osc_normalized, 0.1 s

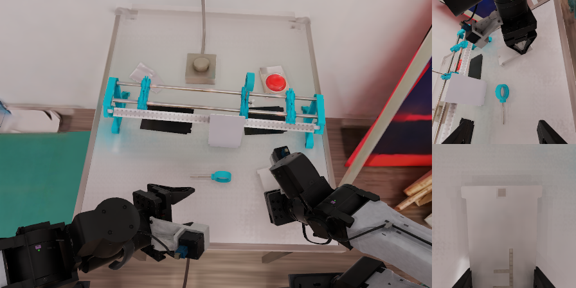R 198 -203 19, 36 8 -93, 22 -97 0, 55. L 148 1 147, 43 -74 -51, -79 -3 -61, 65. Camera 11 -17 701, 43 -6 -90, -3 -100 5

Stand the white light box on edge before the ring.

[-0.007, -0.003, 0.045, 0.000, 0.000, 0.000, 0.06, 0.009, 0.032, -0.004, 0.057, 0.021, -0.038, -0.18]
